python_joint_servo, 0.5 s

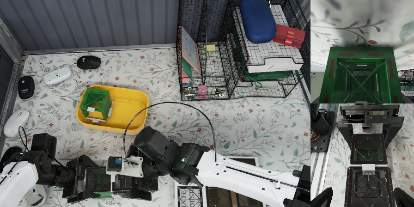R joints 57 95 64 -20 -24 -25, 175 91 126, -4 70 -71, 100 2 -4, 88. L joints 2 78 37 -52 43 -86, 183 191 61, -1 -71 -71, 100 0 -1, 77. Camera -5 11 864, 49 -1 -87, -5 -100 -1
right.servo_j([0.989, 1.651, 1.116, -0.356, -0.415, -0.438])
right.gripper.move(0.088)
left.servo_j([0.039, 1.361, 0.645, -0.911, 0.757, -1.508])
left.gripper.move(0.077)

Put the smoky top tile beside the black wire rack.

right.servo_j([0.987, 1.654, 1.099, -0.296, -0.387, -0.435])
right.gripper.move(0.089)
left.servo_j([0.040, 1.360, 0.633, -0.894, 0.714, -1.509])
left.gripper.move(0.035)
